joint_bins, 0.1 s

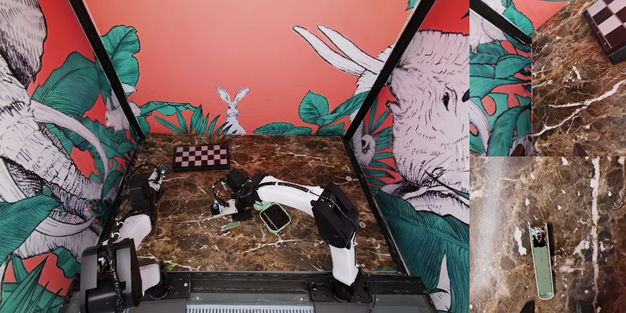R joints 53 115 86 -48 -12 -52, 237 56 67, -5 30 -95, 97 25 3, 28. L joints 9 70 24 21 -5 43, 352 397 139, 85 28 -44, -7 -77 -64, 33. Camera -121 55 880, 63 0 -78, 1 -100 1

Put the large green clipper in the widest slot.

128 129 129 128 128 127 83 128 128 128 128 128 128 95
